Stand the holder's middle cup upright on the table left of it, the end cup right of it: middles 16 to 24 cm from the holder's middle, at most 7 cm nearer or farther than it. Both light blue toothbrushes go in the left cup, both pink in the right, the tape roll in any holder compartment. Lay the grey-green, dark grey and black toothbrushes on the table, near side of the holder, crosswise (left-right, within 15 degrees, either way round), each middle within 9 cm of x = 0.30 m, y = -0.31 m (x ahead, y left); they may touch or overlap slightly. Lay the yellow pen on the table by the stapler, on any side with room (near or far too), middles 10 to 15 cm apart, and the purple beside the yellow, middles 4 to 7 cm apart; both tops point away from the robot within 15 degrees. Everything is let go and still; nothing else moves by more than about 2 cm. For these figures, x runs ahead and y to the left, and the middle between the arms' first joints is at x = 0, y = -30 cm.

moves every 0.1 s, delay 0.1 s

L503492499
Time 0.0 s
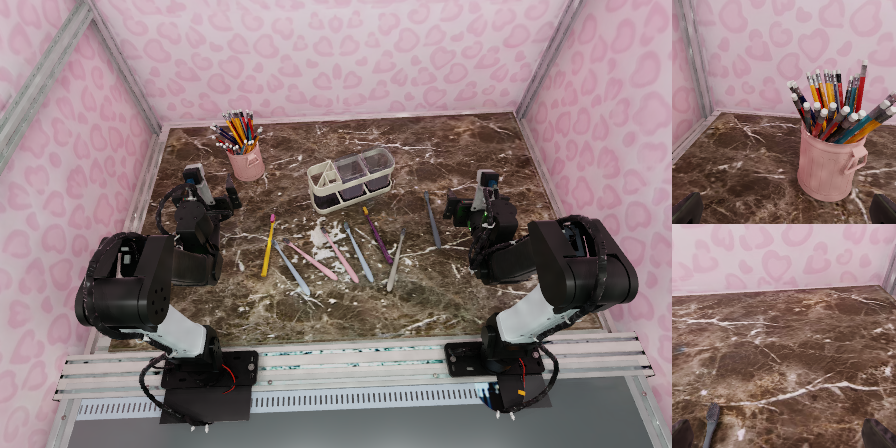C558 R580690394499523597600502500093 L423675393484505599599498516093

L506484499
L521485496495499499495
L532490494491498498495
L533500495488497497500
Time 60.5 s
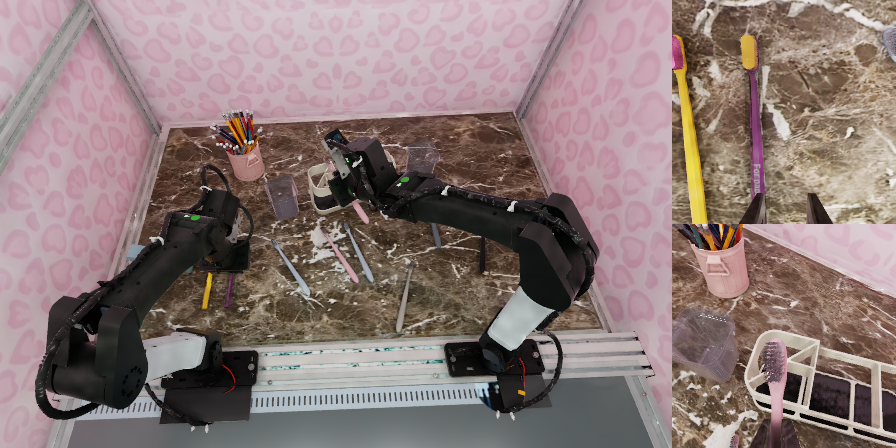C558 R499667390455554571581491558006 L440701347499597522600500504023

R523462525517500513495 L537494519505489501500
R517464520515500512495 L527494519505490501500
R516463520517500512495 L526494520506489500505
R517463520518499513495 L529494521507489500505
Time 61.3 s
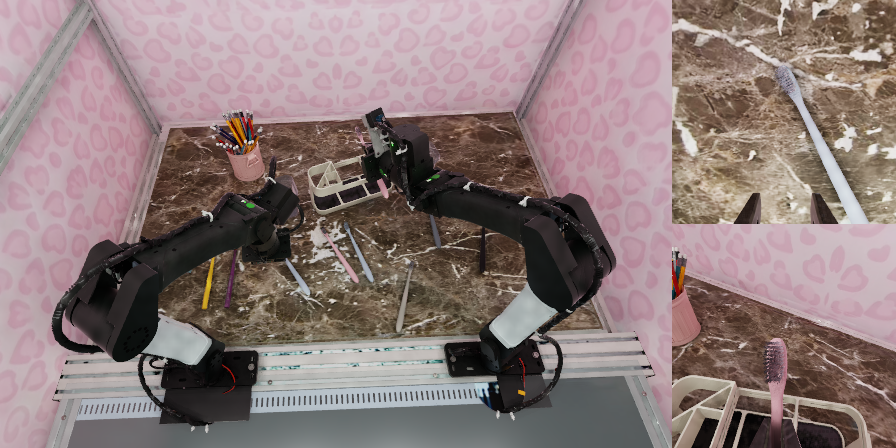C558 R516661407455533583587494549006 L461700354494596526599502514028

R523465523520499513495 L538495523507490501500
R519471519516499510495 L529496518506492500500
R517474519516499509495 L527496518506491500500
R517476520516499509495 L528497517505491501500
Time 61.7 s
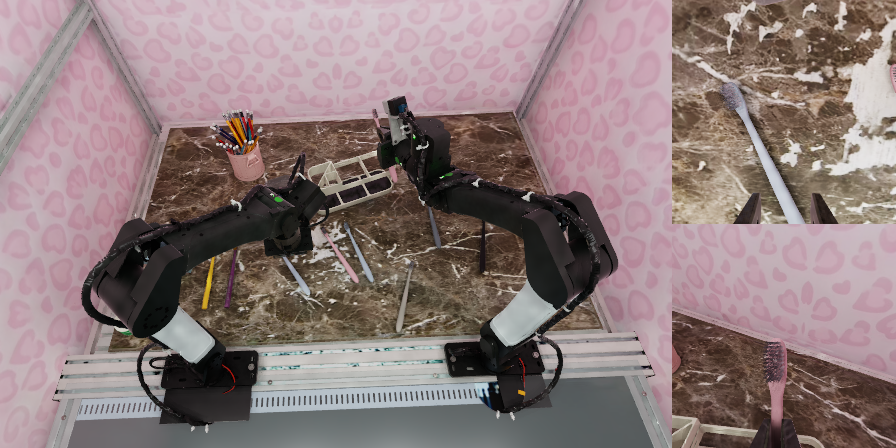C558 R525656415456519588589496545006 L472699359493595529598501519028

R522477523518500510495 L535497519505491501500
R518480517515500509495 L526498513504493501500
R519479517515500509495 L522499512504493502500
R520476518517499510495 L522500512504492503500
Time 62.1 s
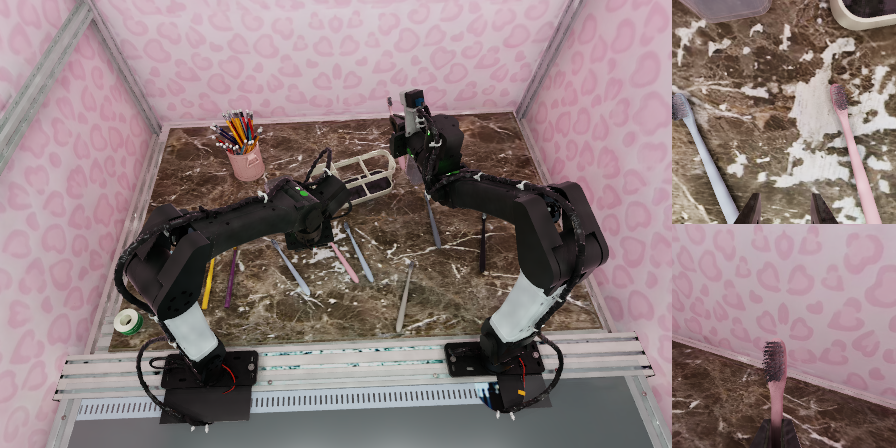C558 R532655422459510591591497542006 L482699363493595532597500523028

R524476522518500511495 L530501516504492503500
R519477517515500509495 L522501511503494503500
R519475516514499508495 L520503510503494503500
R520471518515497507495 L520504511503493503500
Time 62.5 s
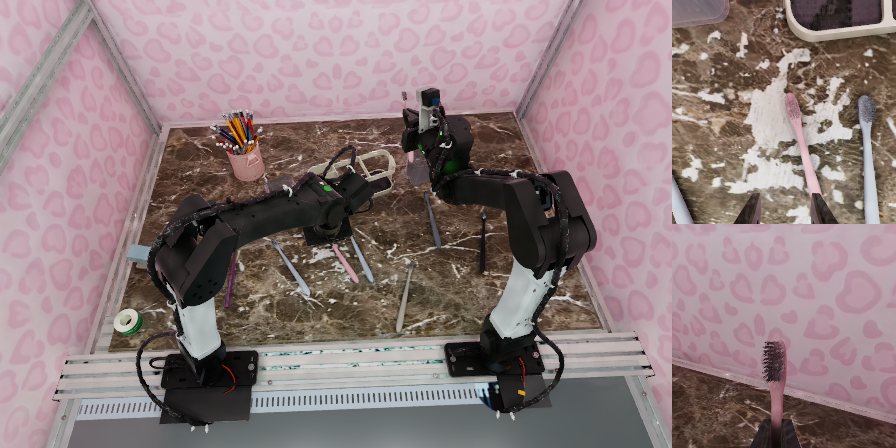C558 R541657430462501592592500538006 L492699367491594534596500527028

R522474520514497507495 L525506513504493503500
R520490516511498505495 L528510513504493503505
R513502508509497504495 L529512512504493503505
R503513499508496503495 L521513511504494503500
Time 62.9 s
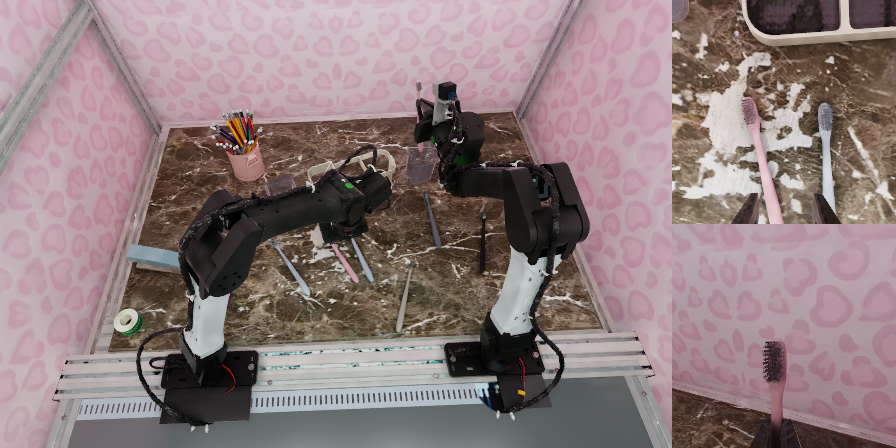C558 R549657437464494593593501537006 L501701370489593535595499531031

R497520494508495502495 L511513508503494503500
R497523490507496502495 L503512505503495504500
R497515491507497502495 L501508506503496503500
R497508492508498502495 L501507506503497503500
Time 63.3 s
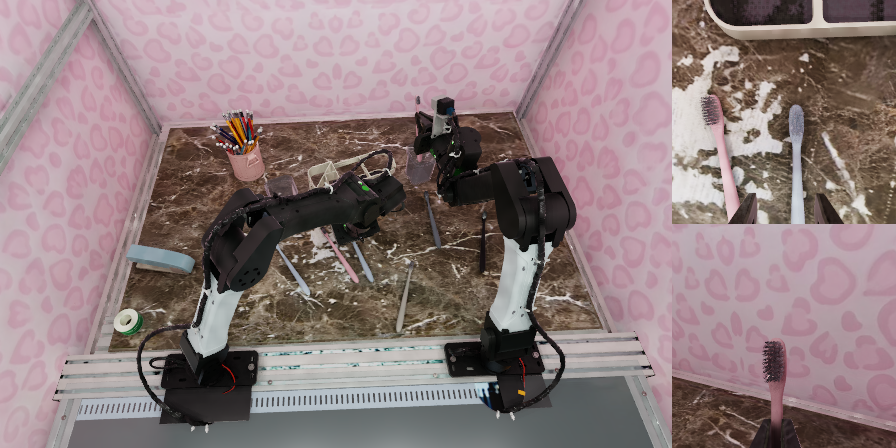C558 R550668437461494592592501539006 L506705372487592536594500534032

R498501492509498502495 L502506506502497502500
R498502492508498502495 L502505506502498502500
R499504492506498502495 L502505505502498502500
R498502493506498502495 L501505504502498502500
